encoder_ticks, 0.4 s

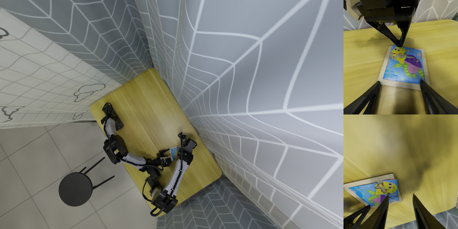R joints 25 112 79 -59 9 -34, 325 -185 41, 4 -15 -99, 86 -49 11, 44. L joints -80 133 85 -13 -51 -54, 215 -158 17, 83 -17 -54, -20 -98 0, 77. Camera 368 55 1078, 2 3 -100, 84 -54 0
2335,3319,2942,1377,2151,1656,44,1135,3563,3018,1897,1466,1434,77

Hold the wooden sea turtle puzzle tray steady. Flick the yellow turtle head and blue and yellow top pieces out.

2341,3297,2876,1462,2090,1590,44,1136,3580,3006,1886,1516,1434,77
